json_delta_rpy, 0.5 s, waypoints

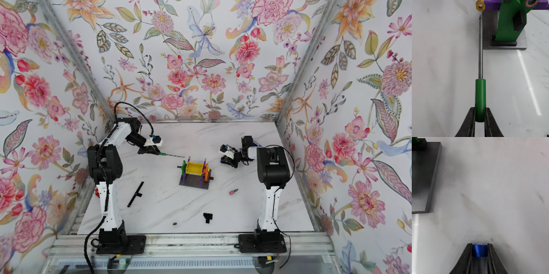R 429 -167 16, 22 74 -64, 97 -26 4, 18. L 424 203 108, -10 -65 -76, -99 17 -1, 12. Camera -120 -61 901, 64 0 -77, -1 -100 0

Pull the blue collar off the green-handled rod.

{"right": {"position": {"x": -1.1, "y": -2.6, "z": 3.0}, "rotation": {"roll": 0.0, "pitch": 0.4, "yaw": 0.0}, "grip": 0.36}, "left": {"position": {"x": 0.1, "y": 0.0, "z": 0.0}, "rotation": {"roll": 0.0, "pitch": -0.1, "yaw": 0.0}, "grip": 0.00}}
